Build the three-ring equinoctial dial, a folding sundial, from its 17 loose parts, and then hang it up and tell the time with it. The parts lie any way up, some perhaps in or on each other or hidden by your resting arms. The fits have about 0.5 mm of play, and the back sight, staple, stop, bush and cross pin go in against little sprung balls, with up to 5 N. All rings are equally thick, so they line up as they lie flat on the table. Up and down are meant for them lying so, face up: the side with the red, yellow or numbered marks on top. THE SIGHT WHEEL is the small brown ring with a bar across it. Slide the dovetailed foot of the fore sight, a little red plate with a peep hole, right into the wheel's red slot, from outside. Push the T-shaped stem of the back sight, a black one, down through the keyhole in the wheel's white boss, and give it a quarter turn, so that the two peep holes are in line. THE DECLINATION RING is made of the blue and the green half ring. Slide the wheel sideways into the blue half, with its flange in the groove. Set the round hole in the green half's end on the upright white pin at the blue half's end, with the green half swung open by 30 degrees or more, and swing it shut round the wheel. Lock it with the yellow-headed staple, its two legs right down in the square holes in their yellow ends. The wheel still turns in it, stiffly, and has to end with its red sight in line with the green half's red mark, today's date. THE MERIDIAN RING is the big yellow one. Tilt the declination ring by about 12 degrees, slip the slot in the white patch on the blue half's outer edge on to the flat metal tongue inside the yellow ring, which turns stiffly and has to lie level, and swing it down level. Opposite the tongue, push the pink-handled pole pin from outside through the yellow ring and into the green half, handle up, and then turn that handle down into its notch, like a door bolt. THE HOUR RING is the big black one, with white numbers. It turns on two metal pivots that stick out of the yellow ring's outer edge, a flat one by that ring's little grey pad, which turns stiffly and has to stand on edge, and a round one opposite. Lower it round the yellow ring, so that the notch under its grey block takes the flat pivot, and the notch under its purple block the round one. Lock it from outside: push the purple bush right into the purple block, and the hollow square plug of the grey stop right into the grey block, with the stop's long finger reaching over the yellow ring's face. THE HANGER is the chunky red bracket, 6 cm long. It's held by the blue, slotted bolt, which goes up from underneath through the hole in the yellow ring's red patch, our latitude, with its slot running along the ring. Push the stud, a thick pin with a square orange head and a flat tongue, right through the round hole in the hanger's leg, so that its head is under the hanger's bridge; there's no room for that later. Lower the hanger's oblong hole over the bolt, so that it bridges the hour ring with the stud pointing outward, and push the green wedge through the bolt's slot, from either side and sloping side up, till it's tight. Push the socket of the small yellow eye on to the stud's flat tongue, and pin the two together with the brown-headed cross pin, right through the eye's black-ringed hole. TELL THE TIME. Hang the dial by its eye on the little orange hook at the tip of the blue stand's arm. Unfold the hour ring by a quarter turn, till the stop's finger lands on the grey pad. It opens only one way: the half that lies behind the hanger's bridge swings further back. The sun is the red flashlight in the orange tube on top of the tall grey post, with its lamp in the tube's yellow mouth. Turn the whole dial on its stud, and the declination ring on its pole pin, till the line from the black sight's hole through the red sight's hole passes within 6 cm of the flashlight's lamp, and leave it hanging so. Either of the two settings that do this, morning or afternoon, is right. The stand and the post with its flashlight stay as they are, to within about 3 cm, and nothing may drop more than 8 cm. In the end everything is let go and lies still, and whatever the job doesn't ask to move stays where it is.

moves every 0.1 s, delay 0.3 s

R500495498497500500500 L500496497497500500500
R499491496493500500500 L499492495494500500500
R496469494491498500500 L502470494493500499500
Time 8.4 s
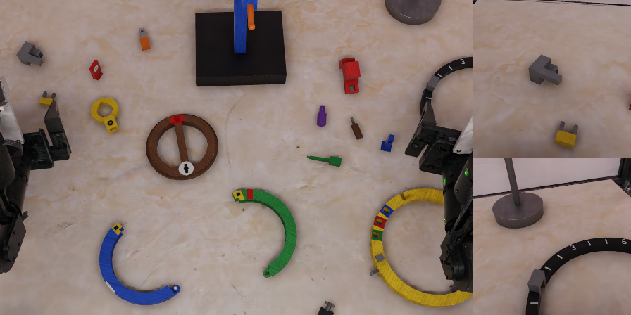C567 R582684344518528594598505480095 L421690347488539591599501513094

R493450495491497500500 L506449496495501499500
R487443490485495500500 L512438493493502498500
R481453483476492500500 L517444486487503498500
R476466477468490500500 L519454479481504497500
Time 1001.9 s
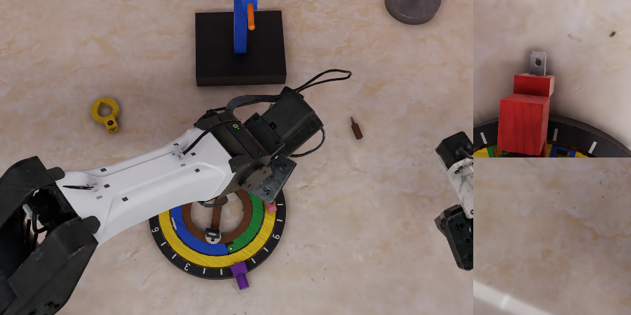C567 R570680303482591538590500543025 L508701329509593535585511449049

L498510498499502502494
L498510498499502502494
L498510498499502502504
L499510498
L499510498
L498510498
L498509498
L498510498
L498510498
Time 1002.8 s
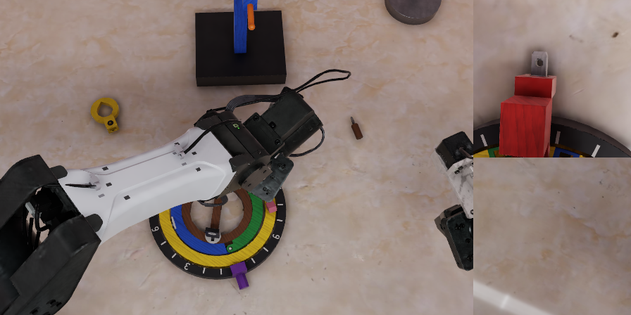C567 R570680303482591538590500543025 L508701329509593535585511449037

L498509498
L498509498
L498509498
L498509498
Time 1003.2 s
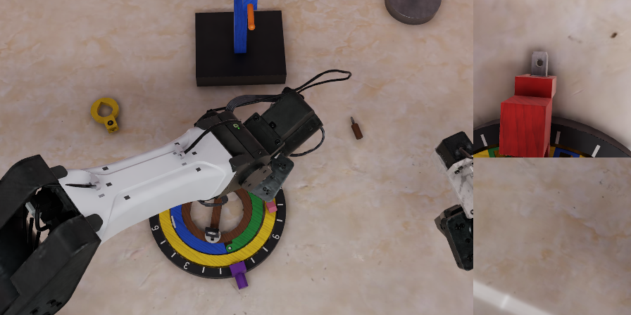C567 R570680303482591538590500543025 L508701329509593535585511448037

L498509497499500501519
L498509498499500501519
L498507497499500501512
L499498499
L499498498
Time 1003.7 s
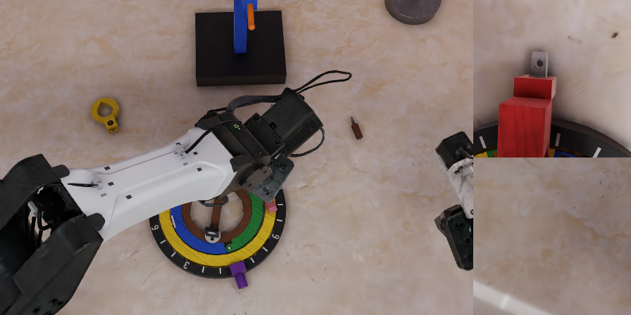C567 R570680303482591538590500543025 L508702329509593535584512448043

L499498498
L499498498
L499498498
L499498498
L499498499
L498493495
L498488491499500501500
L497479488
L496470485
R494500506505505501500 L488461491500495499505
R487501512510509502500 L486451499503491495505
R475504516515512503500 L480454511505485493500
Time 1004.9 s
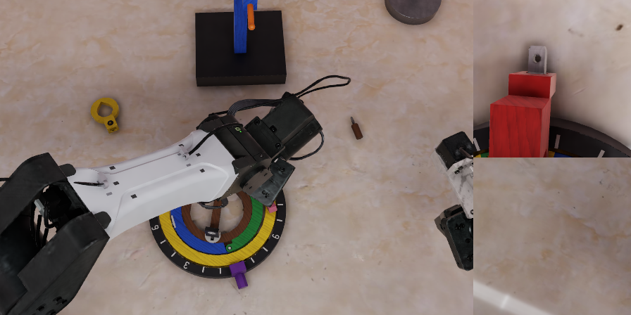C567 R570680303482591538590500543025 L507705328506594534584513447055

R468504520518514505500 L473464518505481494500
R474500521517515505500 L472477519504482496500
R474498524518517506500 L469483518503481497500
R472496526520518507500 L470481518504481496500
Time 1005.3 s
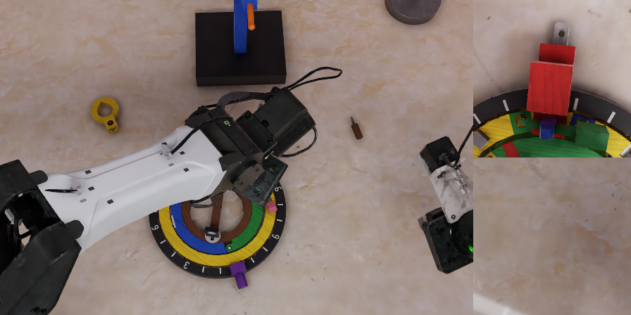C567 R563683303482588544591498542025 L503698328505594533587512453059

R471497523520516508500 L472478518506482496500
R470497524520517509500 L469476520507481496500
R468496525521518510500 L469475521508480496500
R469495523520516509500 L472474521508481496500
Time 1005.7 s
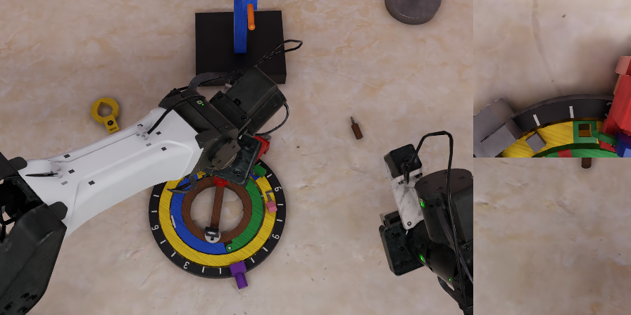C567 R552686306482581556593496536025 L493699333500595532594510469059

R468494523521517510500 L470475521508480496500
R466493524523517511500 L467476520509480496500
R468491521521515511500 L470476517509482496500
R468493520521516511500 L468475518509481496500
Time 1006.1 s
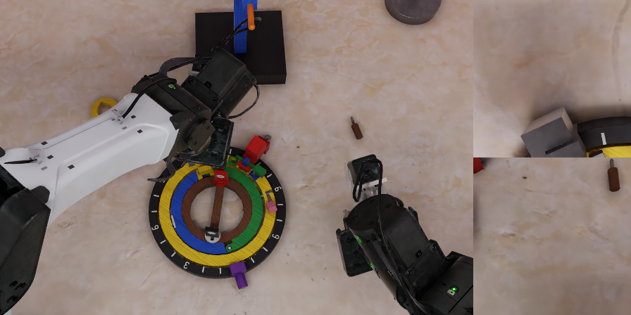C567 R541691309485573566596494528025 L483699338496595532599509486059

R467492520522516512500 L467474519510480496500
R469492518520514511500 L471475517510481497500
R465490519521514512500 L466476516509480497500
R464486520521513512500 L467476515509480497500
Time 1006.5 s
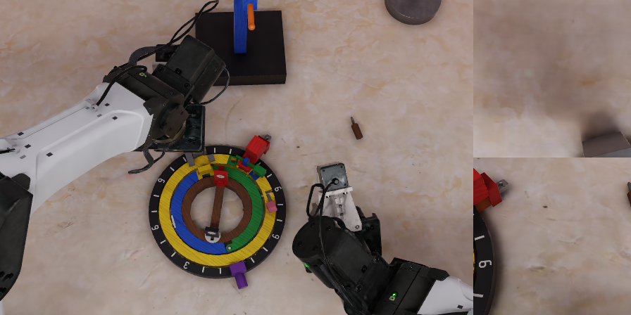C567 R532695311488564576598494521025 L475699341492594532600508501059

R467488517519512511500 L469476514509482498500
R477488513515510509500 L472476512509483498500
R486487510512509508500 L477476510509486499500
R489488508510507507500 L479476509509487499500
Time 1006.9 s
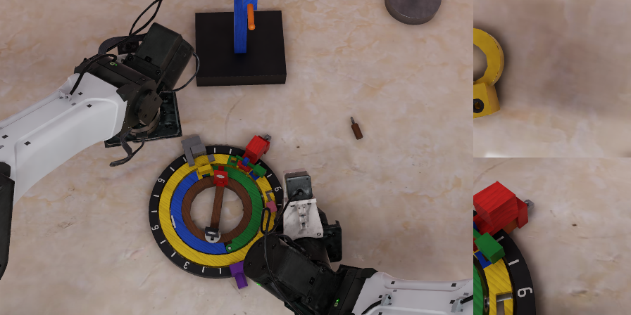C567 R520700315493552585599493512025 L463699345488594532597505522059

R492491507508506505500 L481476509509489499500
R493493505507505503500 L483476509509490499500
R495493504506504503500 L488476508509492500500
R496493504505504503500 L489476508508493500500
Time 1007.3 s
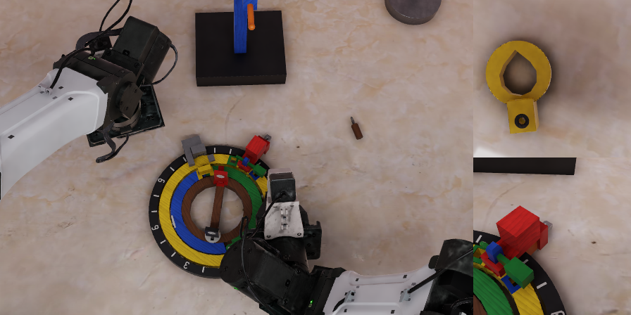C567 R515699317495545589600497507025 L457699347485594531595504532059

R498493503505504503500 L489476508508493500500
R499494503504504502500 L487476508508493500500
R499494503504503502500 L486476508508492500500
R499495503504503502500 L490476507508494500500
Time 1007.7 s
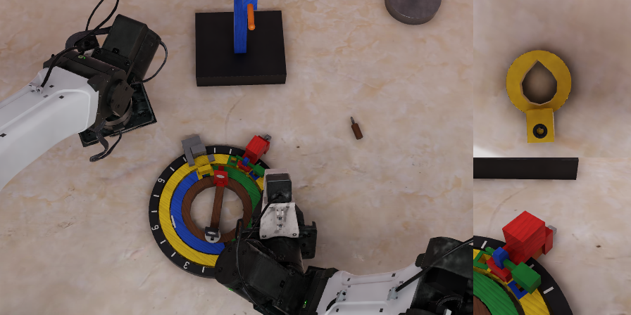C567 R514699317496542591600498505025 L453699348484594531592503539059

R499496502503502501500 L493476507508495501500
R499497501 L495476506507496501500
R499497501 L496476506507497501500
L496476506507497501500
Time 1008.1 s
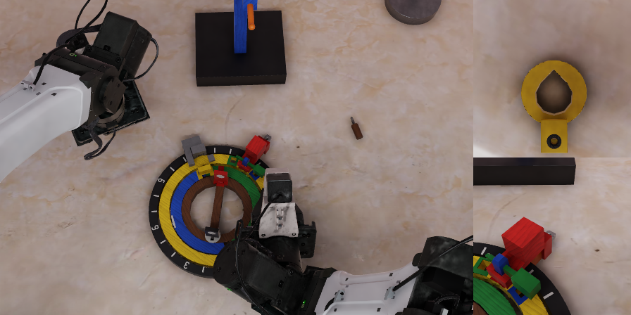C567 R514698318497540592600499504025 L451699348483593531590502543059

L496476506507497501500
L497479505506497501500
L498485504504498500500
L499493503
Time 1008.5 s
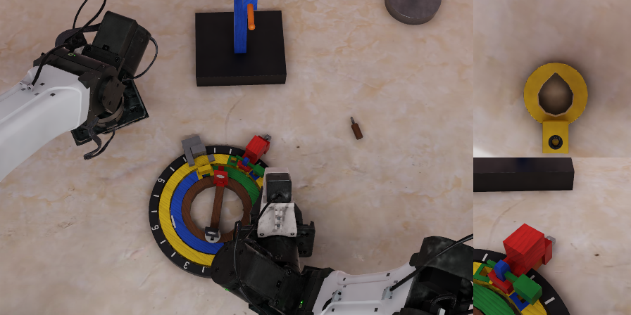C567 R513697318498539592600499502025 L450698349482593533590502544059

L500497502
L500498502
L501499501
hold
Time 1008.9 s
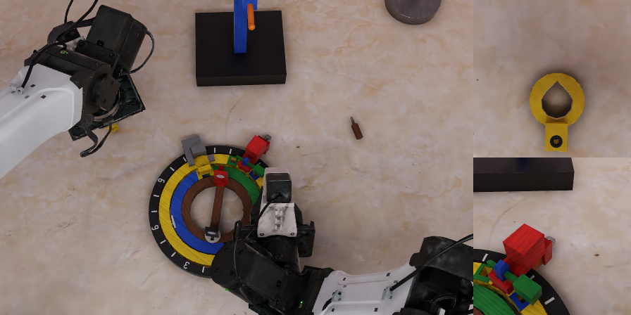C567 R513697318498539592600499502025 L449694350481591536589500546059

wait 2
L499507505
L498514509501501500500
L497522512
L497532513
L497538510498503501500
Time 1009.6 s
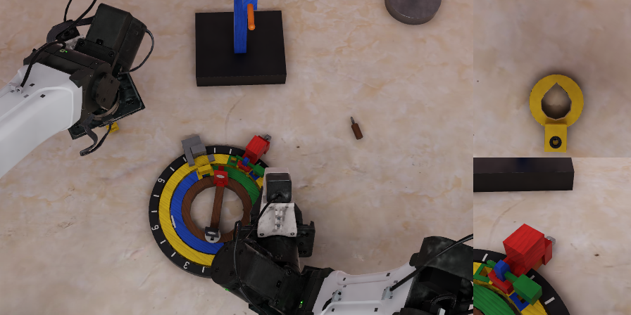C567 R513697318498539592600499502025 L449693350481591537589500546059

L496540506497503501500
L498532502497503501500
L499528501497503501500
L500527500497503501500
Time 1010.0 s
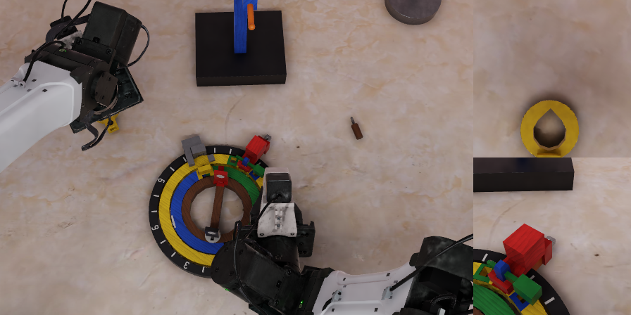C567 R513697318498539592600499502025 L448697355481590540588498547059

L499529499496503501500
L498530498495503501500
L498527496495503501500
L499527496495503500500
